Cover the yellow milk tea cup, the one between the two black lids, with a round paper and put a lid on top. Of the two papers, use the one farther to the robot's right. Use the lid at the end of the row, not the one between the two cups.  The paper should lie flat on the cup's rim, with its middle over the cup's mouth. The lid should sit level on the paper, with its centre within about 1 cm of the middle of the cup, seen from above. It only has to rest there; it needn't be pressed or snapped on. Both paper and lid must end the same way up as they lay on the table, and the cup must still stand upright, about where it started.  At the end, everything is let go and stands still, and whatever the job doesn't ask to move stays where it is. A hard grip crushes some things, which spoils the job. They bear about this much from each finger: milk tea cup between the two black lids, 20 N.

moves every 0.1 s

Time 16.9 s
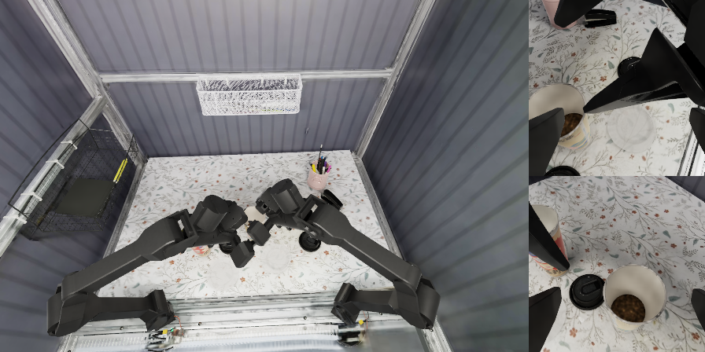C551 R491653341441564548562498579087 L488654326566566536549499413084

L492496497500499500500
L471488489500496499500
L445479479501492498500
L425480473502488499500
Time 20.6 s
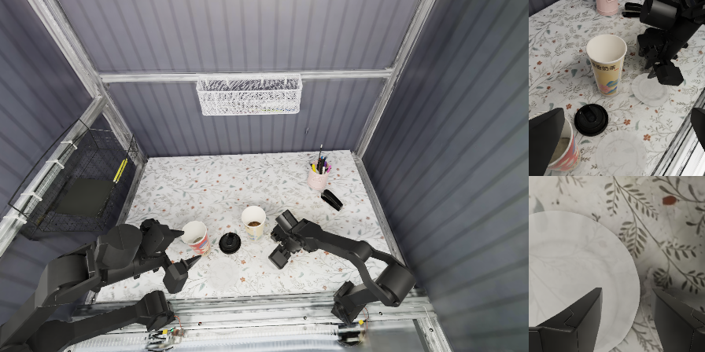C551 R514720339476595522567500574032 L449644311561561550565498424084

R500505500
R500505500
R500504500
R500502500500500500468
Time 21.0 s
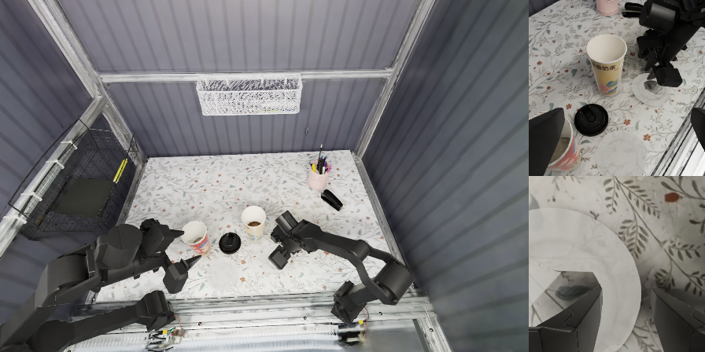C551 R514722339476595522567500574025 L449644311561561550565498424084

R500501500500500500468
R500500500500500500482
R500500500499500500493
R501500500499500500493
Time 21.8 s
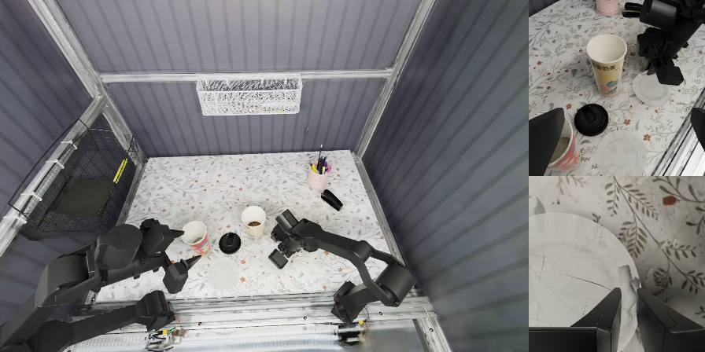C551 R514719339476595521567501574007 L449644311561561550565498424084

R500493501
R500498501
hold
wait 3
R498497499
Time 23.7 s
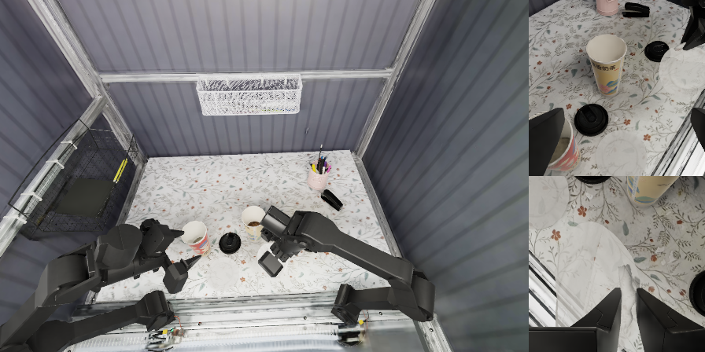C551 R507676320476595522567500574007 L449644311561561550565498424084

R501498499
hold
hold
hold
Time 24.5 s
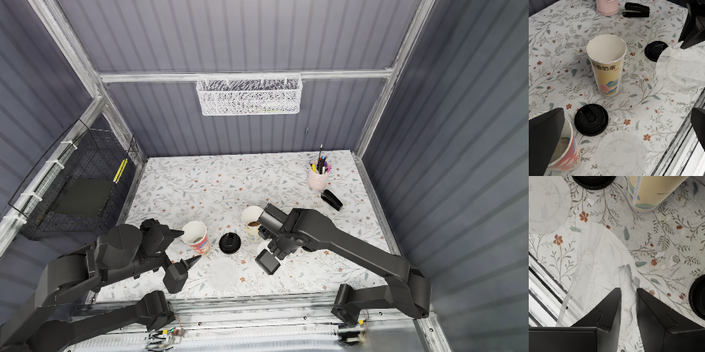C551 R504674322476595522567500574007 L449644311561561550565498424084

R465484521
R459485525
R455488527
R456492526
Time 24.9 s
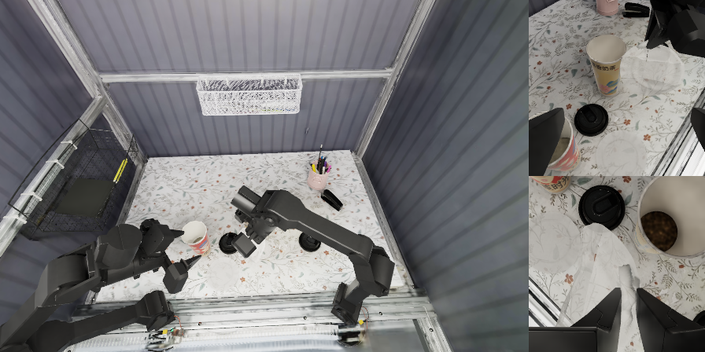C551 R487669332476595522567500574007 L449644311561561550565498424084

R461498523
R469500518
R481502511
R492501504
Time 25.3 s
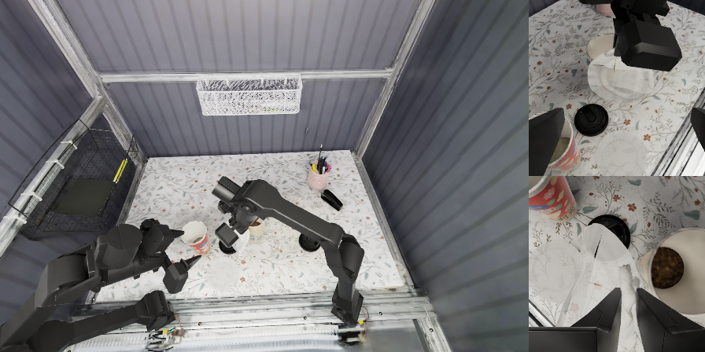C551 R477669338477595522567500574007 L449644311561561550565498424084

R498500501
hold
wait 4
R502500505
R505501511
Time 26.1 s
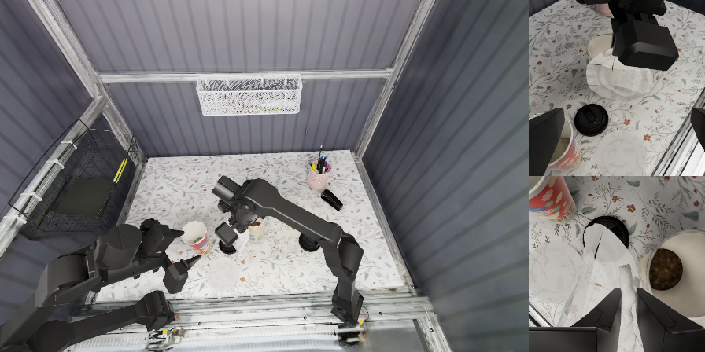C551 R477669340477595522567500574007 L449644311561561550565498424084

R507502513
R506502513
R507502512
R507502512
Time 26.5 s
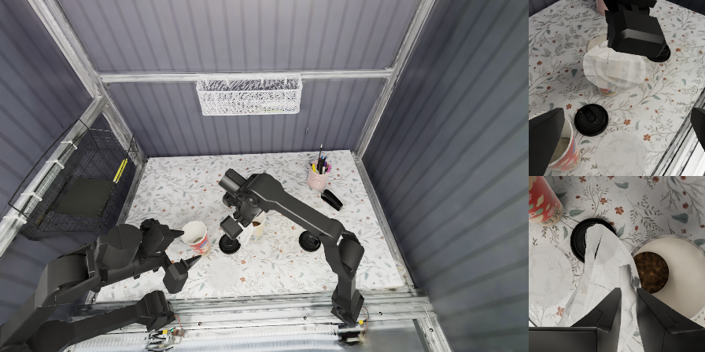C551 R480670345477595521567500574007 L449644311561561550565498424084

R508503512
R508503512
R509502511
R508502511
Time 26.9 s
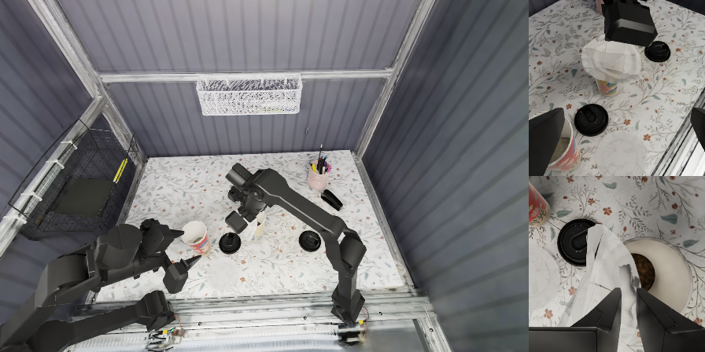C551 R483671350477595521568500574007 L449644311561561550565498424084

R508503510
R509504510
R509504510
R508504510
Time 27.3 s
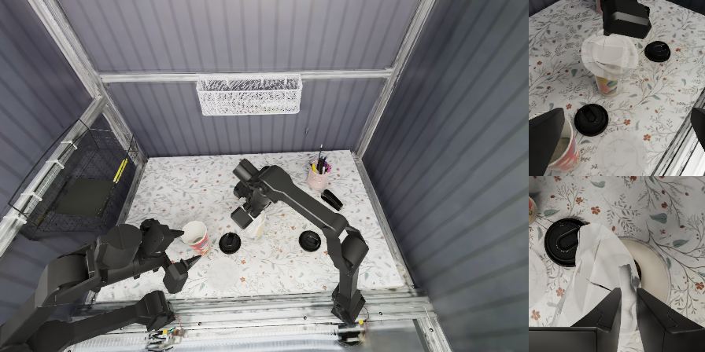C551 R487673354477595521568500574007 L449644311561561550565498424084

R505503506
R505502505
R505503506
R505504506
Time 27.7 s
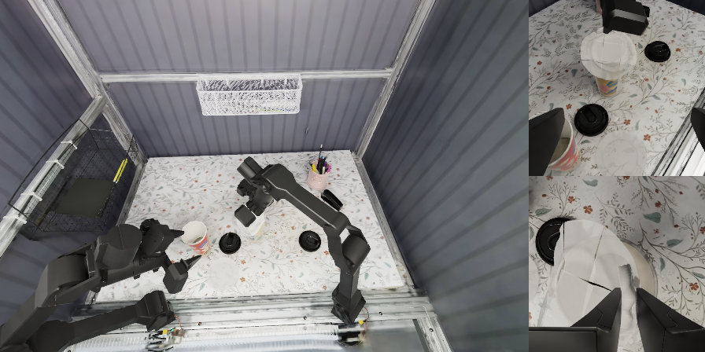C551 R489674356477595521568500574007 L449644311561561550565498424084

R505503506
R504503505
R504503505
R503503504
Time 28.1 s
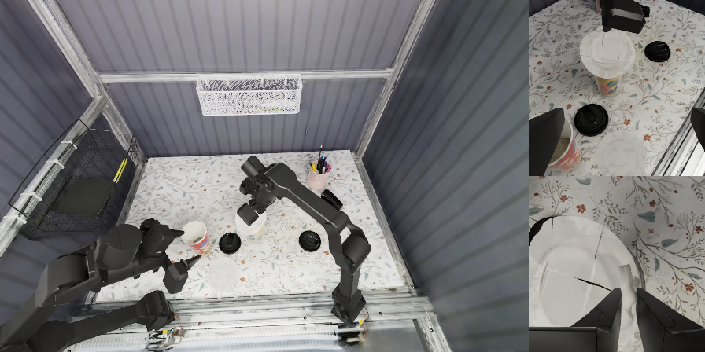C551 R490676358477595521568500574007 L449644311561561550565498424084

R503503503
R503503503
R503502504
R503502503
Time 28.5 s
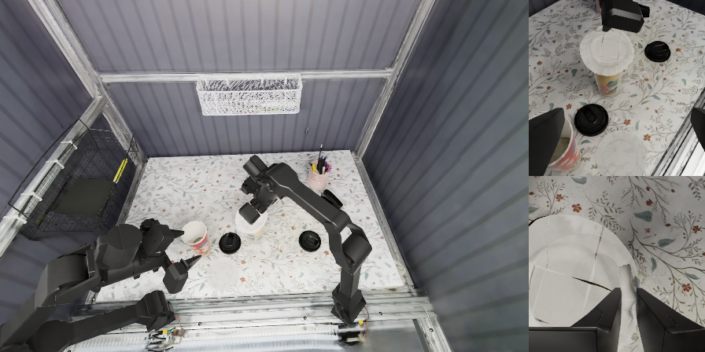C551 R492677360477595521568500574007 L449644311561561550565498424084

R503503503
R502503502
R502501503
R502501503
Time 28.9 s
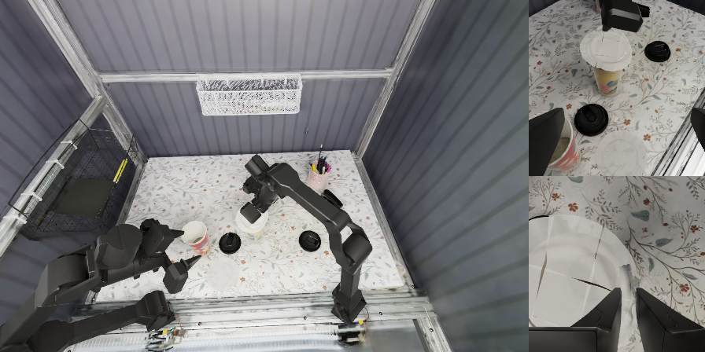C551 R493678361477595521568500574007 L449644311561561550565498424084

R503502503
R503503503
R503503503
R502502502
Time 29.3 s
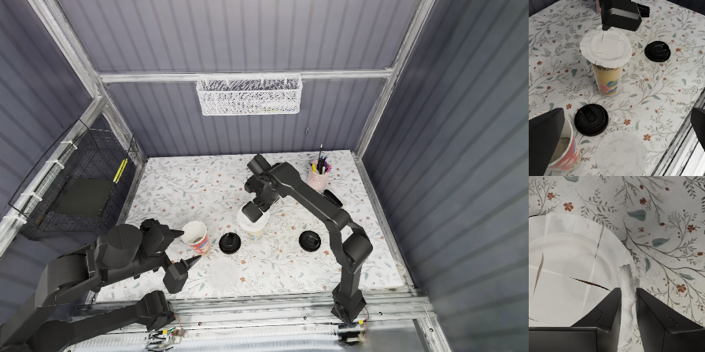C551 R494679362476595521568500574007 L449644311561561550565498424084

R502502502
hold
hold
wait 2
R500499500500500500514
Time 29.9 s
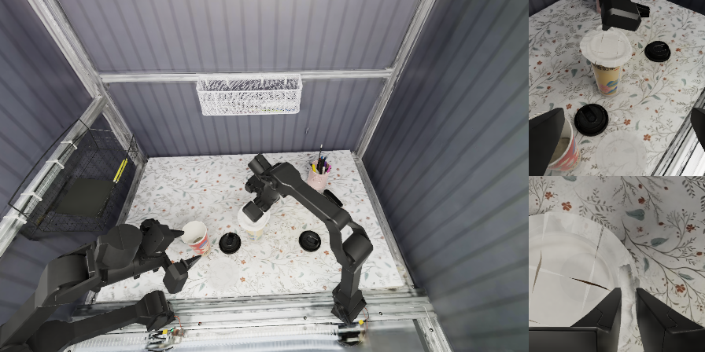C551 R494679362476595521568500574008 L449644311561561550565498424084

R500499500500500500512
R500500500500500500511
R500500500500500500495
hold
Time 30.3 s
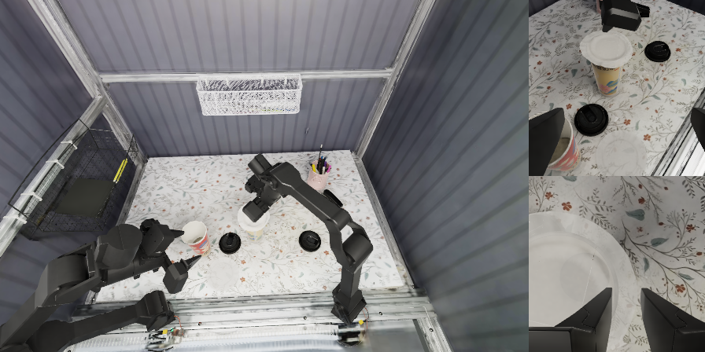C551 R494679362476595521568501574019 L449644311561561550565498424084

hold
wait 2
R502495502500500500511
R504490504500500500511
R505489505500500500540
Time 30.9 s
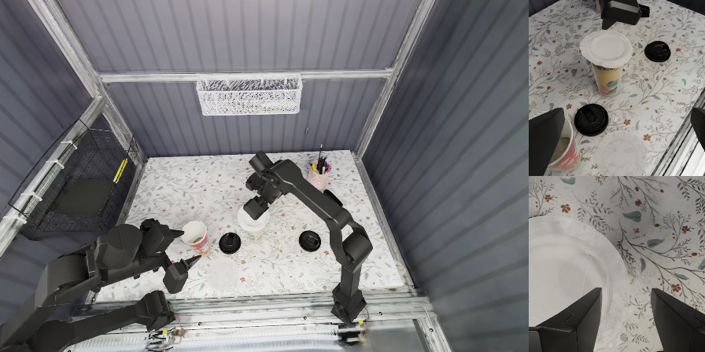C551 R495676363476595521568500574038 L449644311561561550565498424084

R504489504500500500540
R504491504500500500540
R504490504500500500521
R502495503
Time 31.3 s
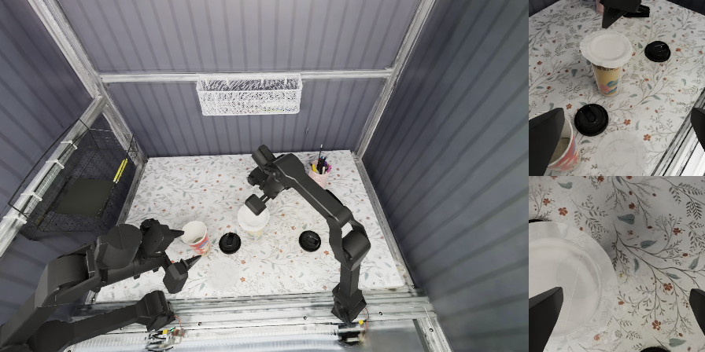C551 R497673365476595521568501574085 L449644311561561550565498424084

hold
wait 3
R502500500
R509501499500502500500
R518503498500504500500
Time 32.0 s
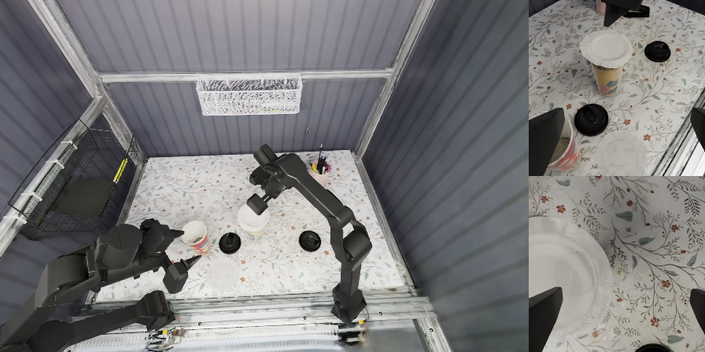C551 R499673365477595521569501573085 L449644311561561550565498424084

R527505496500506500500
R534508494500508500500
R539511492501510500500
R542513489501511501500
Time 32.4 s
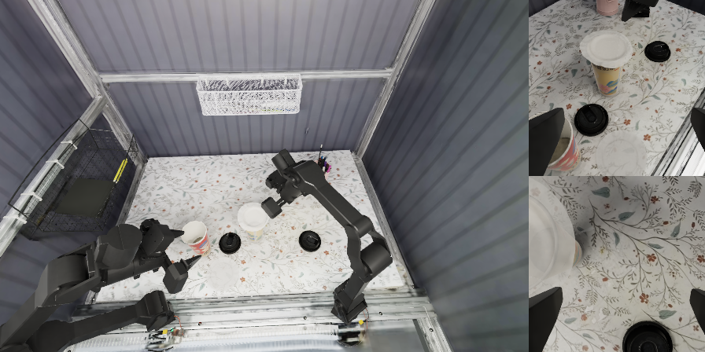C551 R511675363478595524575501566085 L449644311561561550565498424084

R543517485501511501500
R543520482501511501500
R541523480500510500500
R538524479500510500500
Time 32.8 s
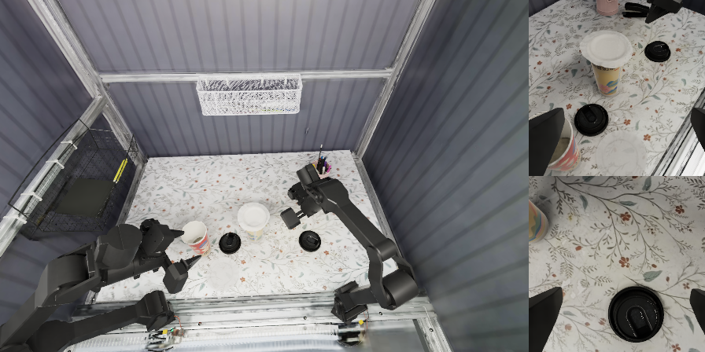C551 R530684355482594528585501552085 L449644311561561550565498424084

R534524479501510500500
R528523480501509500500
R523520483501507500500
R516516487500505500500
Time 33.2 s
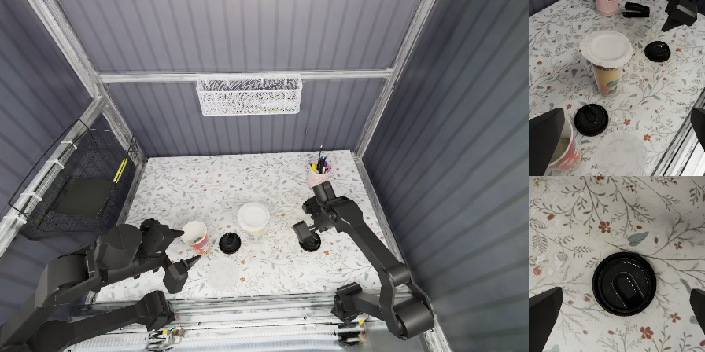C551 R541692347485594531591500542085 L449644311561561550565498424084

R509510492500503500500
R504504497
hold
hold
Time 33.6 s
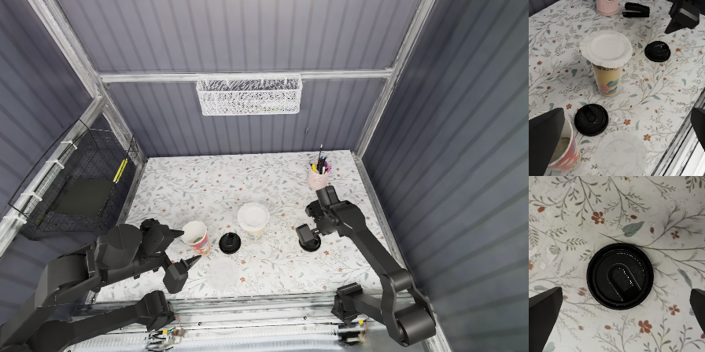C551 R543694346486594531591500540085 L449644311561561550565498424084

hold
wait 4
R499505501500501501500
R498518503500503501500
R498532505501505500500
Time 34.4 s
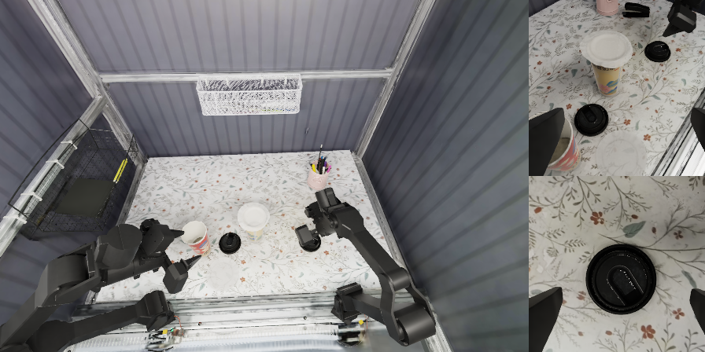C551 R542699347486594532592501539085 L449644311561561550565498424084

R498540504501507500500
R499538501500507500500
R500526499500505500500
R501511499
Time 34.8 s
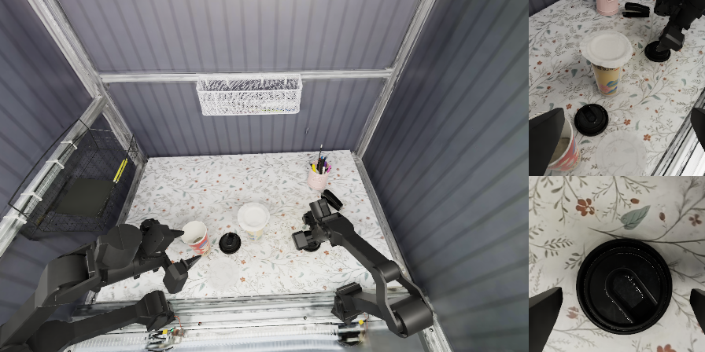C551 R542711347488593534595501531085 L449644311561561550565498424084

hold
hold
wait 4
R500504501
R500509500
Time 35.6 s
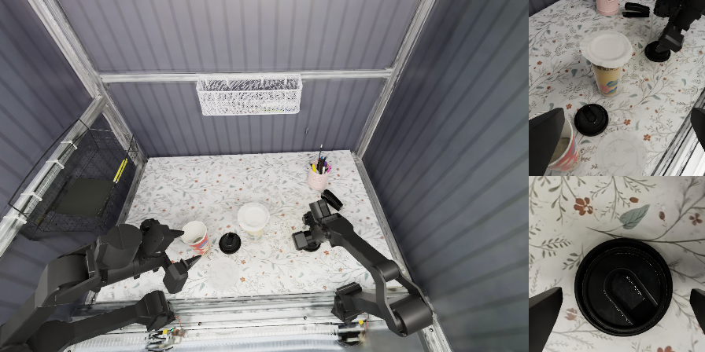C551 R542712347489593534595500531085 L449644311561561550565498424084

R500510499
R500509500
R500508500
R500507500
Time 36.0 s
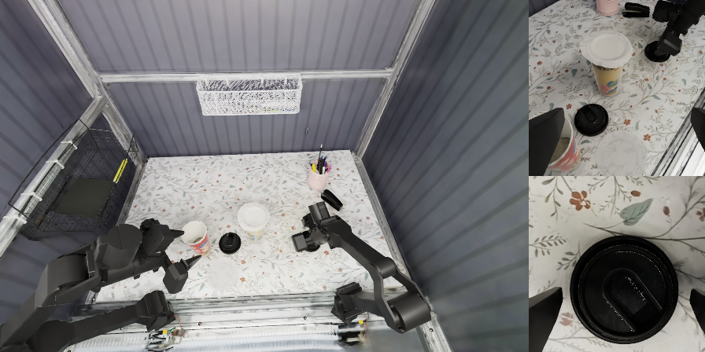C551 R542715347489593534595500531085 L449644311561561550565498424084

R500507499
R501506500
R501506500
R500505499
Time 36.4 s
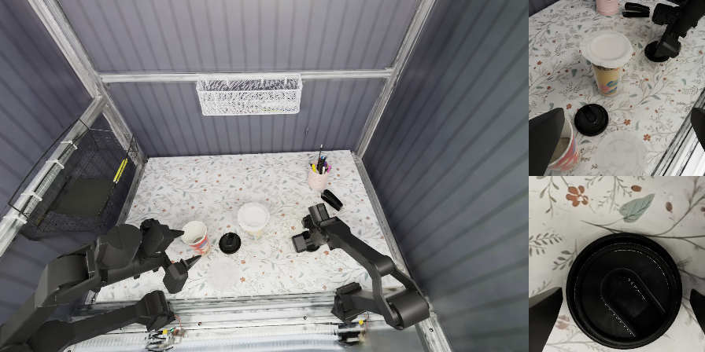C551 R542718347489593534595500531085 L449644311561561550565498424084

R500505499
R500505500
R500504500
R500502500500500500495
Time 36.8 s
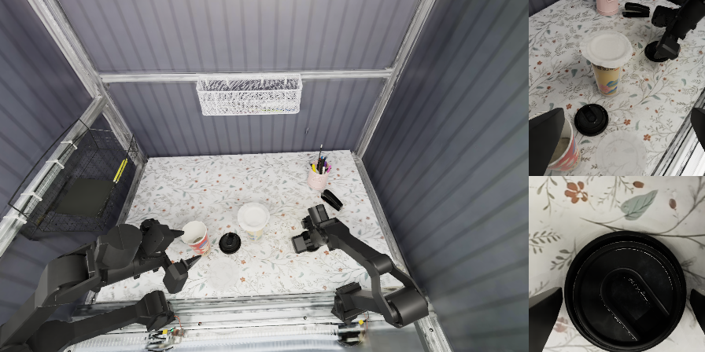C551 R542719347489593534595500531084 L449644311561561550565498424084

R501501499500500500495
R501500500500500500490
R500500499500500500490
R499500500500499500490
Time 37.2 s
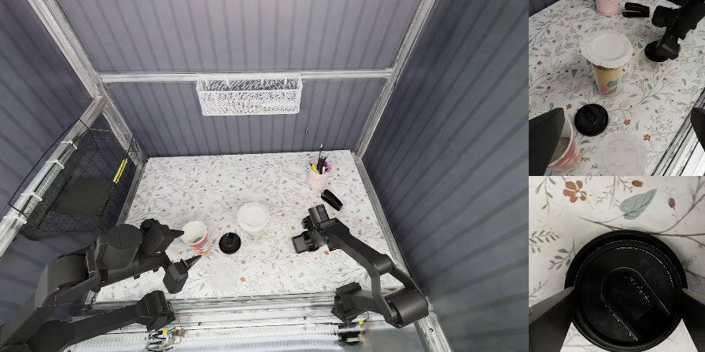C551 R542719347489593534595500531067 L449644311561561550565498424084

R501501500500500500490
R500500499500500500495
R500500500500500500490
R500500500500500500490
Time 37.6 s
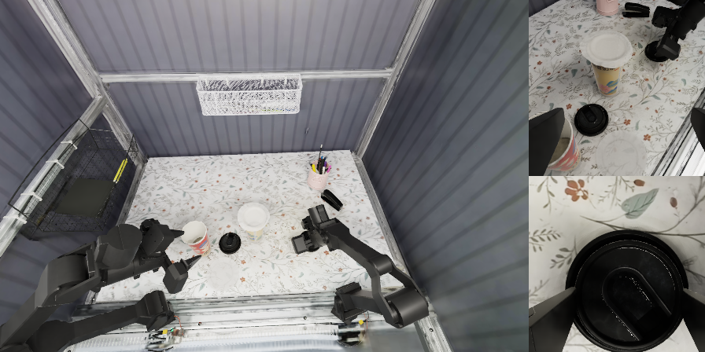C551 R542719347489593534595500531064 L449644311561561550565498424084

R500500500500500500495
R500500500500500500490
R500500500500500500495
R500500500500500500495
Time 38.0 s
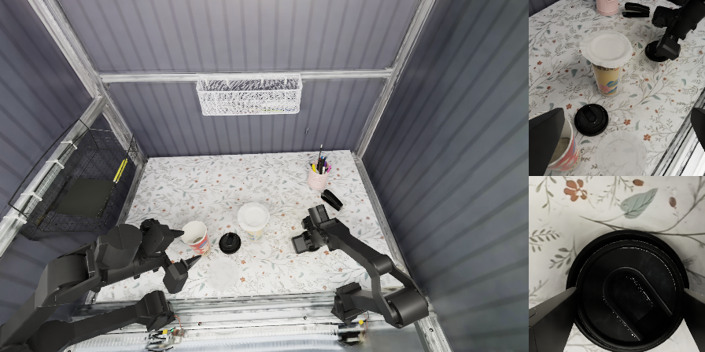C551 R542719347489593534595500531063 L449644311561561550565498424084

R500495500500500500495
R500489500500500500505
R500491500
R500496500
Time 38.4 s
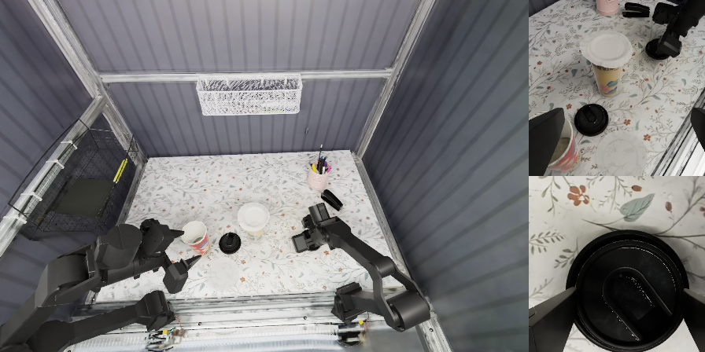C551 R542717347489594533595500531063 L449644311561561550565498424084

hold
hold
R499497502
R495489505
R490477508
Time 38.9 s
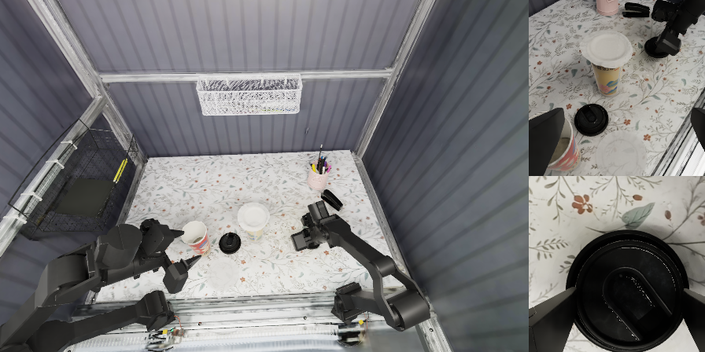C551 R541713348488593534595500531063 L449644311561561550565498424084

R486466510
R483458510
R481452508
R481448504
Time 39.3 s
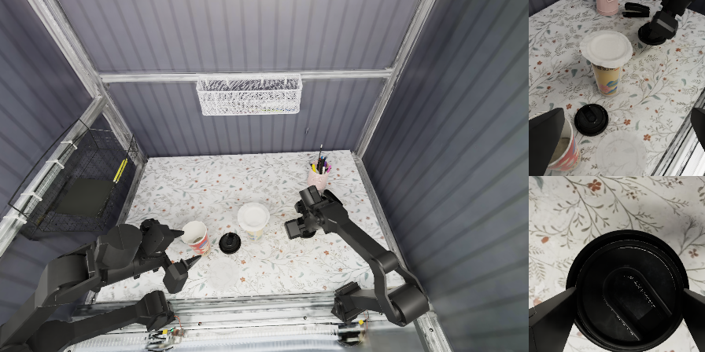C551 R534696352489593534595500531063 L449644311561561550565498424084

R482447501
R485449497
R488454494
R491461492
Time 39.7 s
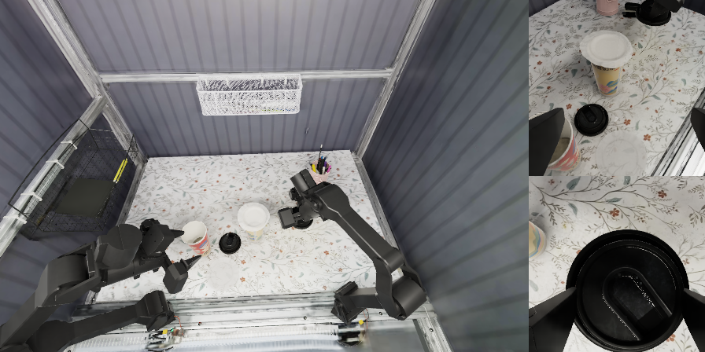C551 R528677351489593534595500531063 L449644311561561550565498424084

R493471492
R496483495
R499493498
hold
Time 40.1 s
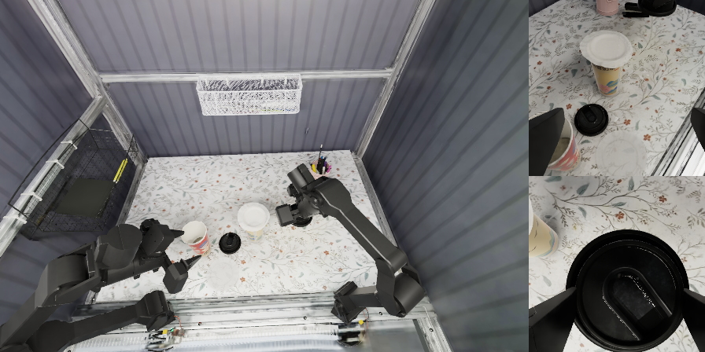C551 R526670349489593534595500531063 L449644311561561550565498424084

hold
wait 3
R492500503500497500500
R471496508500491500500
R445496513500484500500
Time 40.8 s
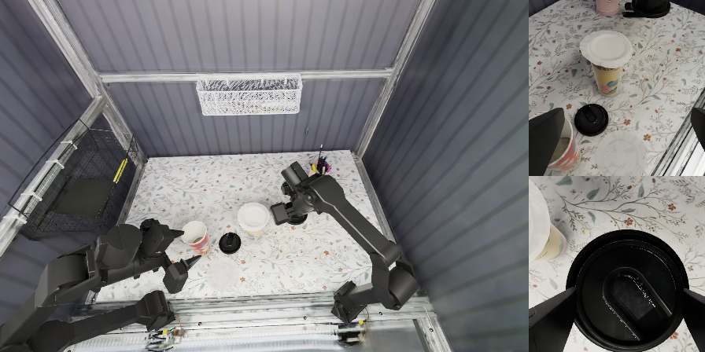C551 R519670352487594533592500538064 L449644311561561550565498424084

R425498512500480500500
R418503505500479500500
R427506499500481501500
R451506497500487500500
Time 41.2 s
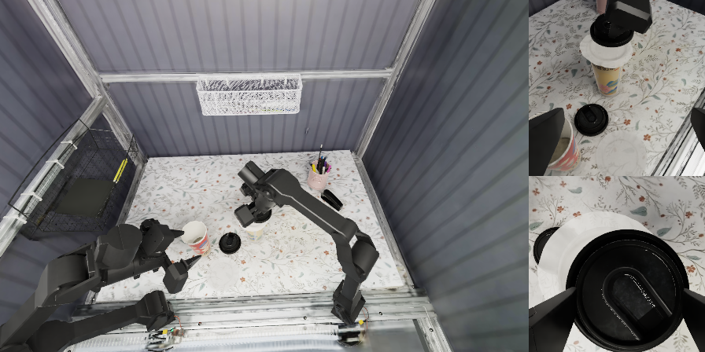C551 R489671353478594528579500562064 L449644311561561550565498424084

R480503499500495500500
R496500500
hold
hold
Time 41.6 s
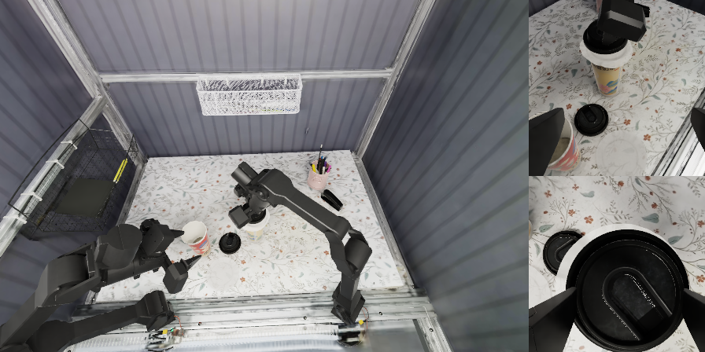C551 R486672353477594527577500564064 L449644311561561550565498424084

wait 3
R500503500
R500504500
R500505500
R500504500
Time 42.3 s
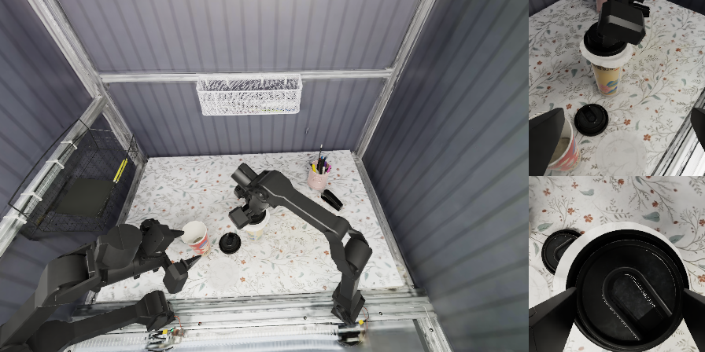C551 R486673353478594527577500564064 L449644311561561550565498424084

R500504499
R501504500
R500504500
R500504500
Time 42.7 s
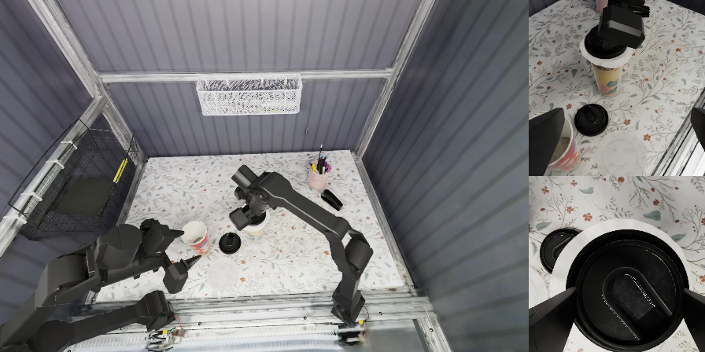C551 R486675353478594527577500564064 L449644311561561550565498424084

R500505499
R500505499
R500503500
R501502500
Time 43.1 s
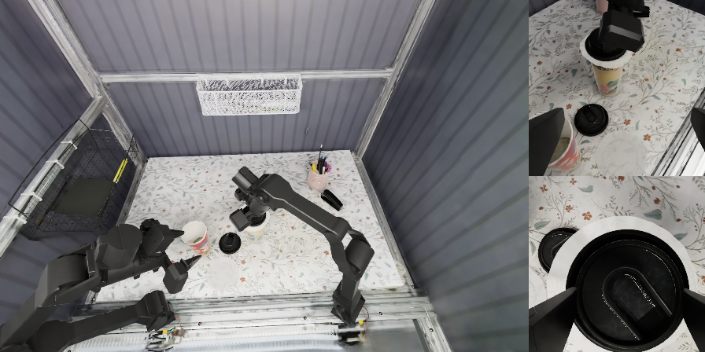C551 R486677353477594527577500564064 L449644311561561550565498424084

hold
R500501500500500500523
R500501500500500500523
R500501500500500500514
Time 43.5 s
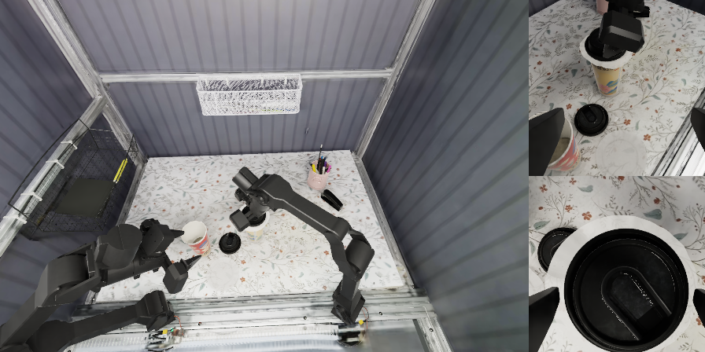C551 R486677353478594527577500564088 L449644311561561550565498424084

hold
hold
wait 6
R504489494
R514466482
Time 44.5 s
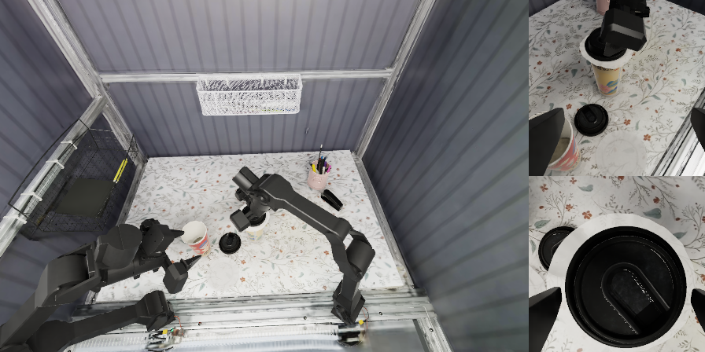C551 R487674351477594527577500564086 L449644311561561550565498424084

R525449471
R523456474
R512480487
R503497497
